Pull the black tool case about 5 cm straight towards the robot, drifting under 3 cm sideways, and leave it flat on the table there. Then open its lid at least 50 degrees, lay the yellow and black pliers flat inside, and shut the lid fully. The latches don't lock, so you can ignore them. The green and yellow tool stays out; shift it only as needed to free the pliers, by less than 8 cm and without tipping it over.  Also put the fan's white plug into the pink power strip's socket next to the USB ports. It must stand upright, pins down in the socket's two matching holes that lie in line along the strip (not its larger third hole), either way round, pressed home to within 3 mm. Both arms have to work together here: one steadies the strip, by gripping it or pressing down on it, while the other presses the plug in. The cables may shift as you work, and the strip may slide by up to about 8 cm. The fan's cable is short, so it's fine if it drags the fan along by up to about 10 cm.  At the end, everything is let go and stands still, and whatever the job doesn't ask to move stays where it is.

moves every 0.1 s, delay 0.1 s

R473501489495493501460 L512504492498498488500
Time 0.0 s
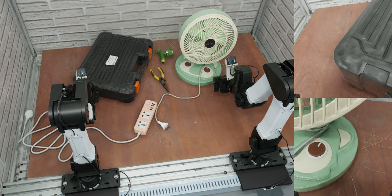C551 R583736469488544589598493517089 L427731452462539584592521532090

R446502478490486503460 L524509483496495477500
R425495480489479506476 L534504480499494467500
R422487490490479508500 L538499479502492463500
R422485500490480509500 L537501478502491460500
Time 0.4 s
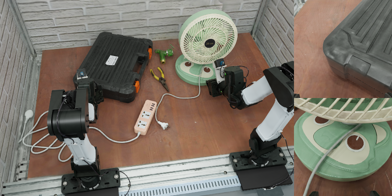C551 R567736464473550582594496533049 L434730449468545583594502535090

R418488500490479509500 L537503478502490459500
R417494499488479508500 L537502479502490458500
R418496498487479508500 L537501479502490458500
R422494503489482507500 L536499480503490458500
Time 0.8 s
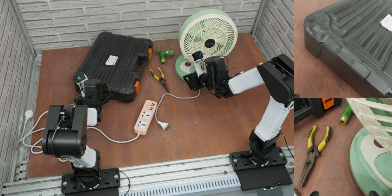C551 R544731466454552572586505551048 L443728444478551583587470540090

R424492507491484506500 L536498481503490458500
R427491513493487506500 L536498481503490458500
R430490517495489505500 L536496482503490458500
R453493511496493504500 L534494483504489458500
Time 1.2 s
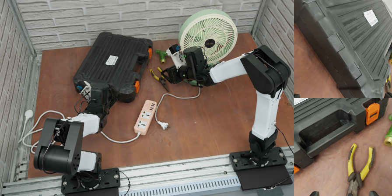C551 R517727471439553558575515565048 L456727438495552585561434544090

R476497503496496502500 L532492485505489458500
R493501496496498501500 L531494484503489458500
R496501497497498501500 L531494484503489458500
R495499498 L520492490503490470500
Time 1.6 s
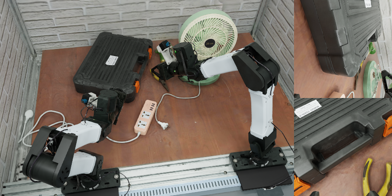C551 R509727473436554555572517567048 L468727432511550586528416546090

R495498499 L508491497503491481500
R496498500 L497490503503492490500
R496498500 L496491503504495495500
R496498500 L496492503503496497500
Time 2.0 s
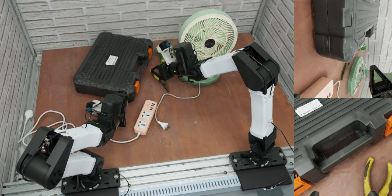C551 R509727473435554554571518568048 L473727429515549586509413548090

R496498500 L497493502504497498500
R496498500 L497493502503497499500
R497498501 L497494502503498499500
R497498501 L497494502503498499500
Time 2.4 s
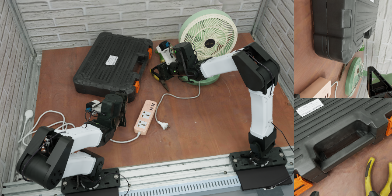C551 R509727472435554553571519568048 L473727430515548586507412547090

R498499501 L497494502503498499500
R498500501 L498494501503499499500
L498494501503499499500
L498494501503499499500
R499499501 L498495501
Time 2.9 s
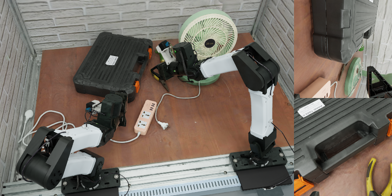C551 R508727472434554553570519568048 L473727430515548587507412547090

R499499501 L498496501
R499499501 L498496501
L498497501
L498497501
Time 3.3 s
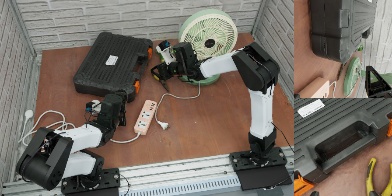C551 R508727473434554553570519568048 L473726430515547587506412546090

L498497501
L498497501
L498497501
L498498501
L499498500
L499499500
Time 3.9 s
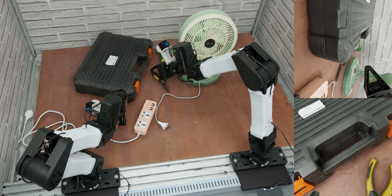C551 R508726473434553553570519568048 L472726430515546588506411545090

hold
hold
hold
R493509501485511505500
R487519501469522510500
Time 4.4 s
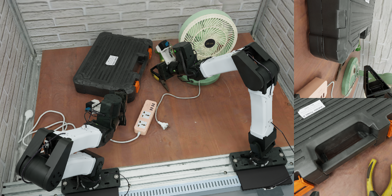C551 R508726473434554553571521567048 L472725430515545588506411545090

R481525504458532515500
R482529503453537518500
R486530505452540520500
R489529508452543520500
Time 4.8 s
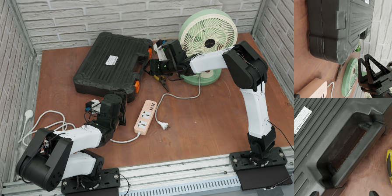C551 R499731475438561548578552535048 L472725430515545588505411545090

R488526510463535516500
R486524511474526511500
R488522508485516506500
R490521507492509502500
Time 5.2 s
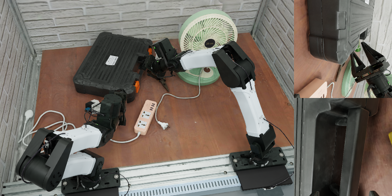C551 R494736480441567545572569492048 L472725430514545588505411545090

R491519507496505500500
R490518508498503499500
R493512505
R497508501
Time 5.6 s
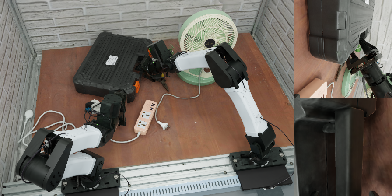C551 R490742483442568545568571481048 L472725430514545588505411545090

R500504498
R500502498
R500502498
R501503498
R501503498
R501503498
R501503498
R501503498
R501503498
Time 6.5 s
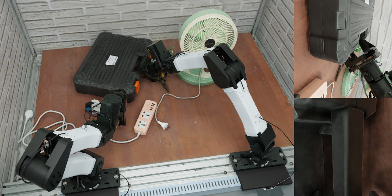C551 R489743484442568545568570481048 L472725430514545588505411545090

R501503498
R502502499
R502502500
R501502500
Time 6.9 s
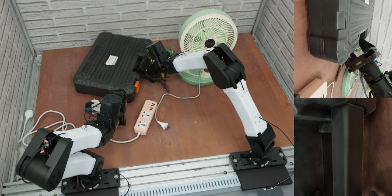C551 R489744483443569545569570481048 L472725430514545588505411545090

hold
hold
R501501500500500499460
R501501500500500499460
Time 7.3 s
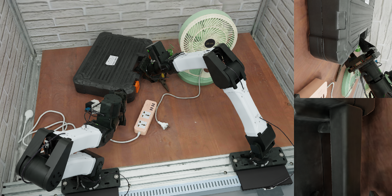C551 R489743484444569546569570479041 L472725430514545588505411545090

R501502498501498498468
R497500497502497499475
R497500497502498499475
R497500497502498499475
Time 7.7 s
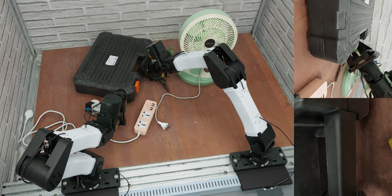C551 R490744484444570545569569478026 L472725430514545588505411545090

R497500497
R497500497
R495506483499494498490
R492511469496490498490
R492511469496490498490
R490516456493487496490
R488521444490484495490
R488522443490484495490
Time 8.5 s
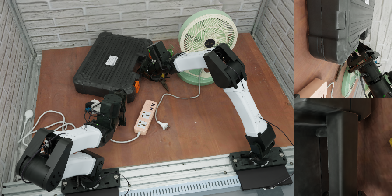C551 R490744483443569546569570480026 L472725430514545588505411545090

R489521438489484495490
R490520434489484495490
R491520430489484495490
R491520427489483494490
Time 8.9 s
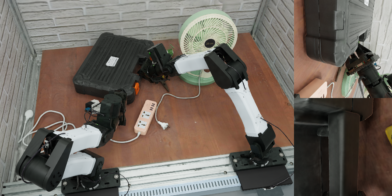C551 R491744481444568547568570480026 L472725430514545588505411545090

R491520428489482494490
R491520430489481494490
R491520433489480494490
R491520437489480494490
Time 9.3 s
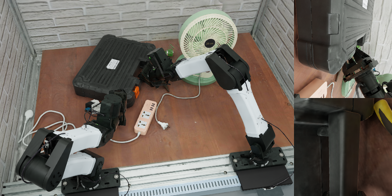C551 R491744475445568549567571478026 L472725430514545588505411545090

R491519438489479494490
R491519437489479494490
R491520436489479494490
R491519435489479494490
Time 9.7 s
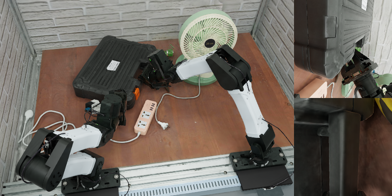C551 R492744473445567549567571478026 L472725430514545588505411545090

R491519436489479494490
R491519439489479494490
R490519442489479494490
R490519444489479494490
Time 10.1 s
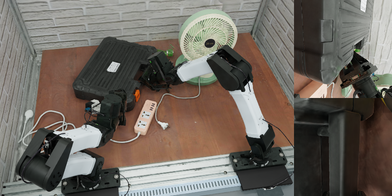C551 R492744471445567549567571478026 L472725430514545588505411545090

R490519444489479494490
R490519444489479494490
R490519444489479494490
R490519444489479494490
R490519444489479494490
R490519442489478494490
R490519440489478494490
R489519438489478493490
R489519436489477493490
R489519438489477493490
R489519439489477494490
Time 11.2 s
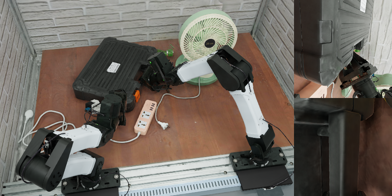C551 R492744470445568549567571478026 L472725430514545588505411545090

R489519440489477494490
R489519440489477494490
R489519440489477494490
R489519441489477494490
R489519441489477494490
R489519441489477494490
R494509471495491496540
R500498500500504498540
R501496498500504499540
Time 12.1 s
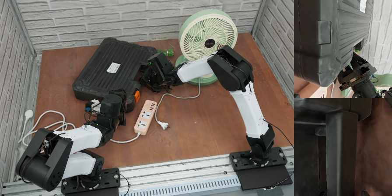C551 R493744469446568549568570478032 L472725430514545588506411545090

R499490498500503501518
R508479491499502502512 L502499505501504499500
R516469485499501503506 L504498510502508498500
R515465499507496502500 L499501514501508499500
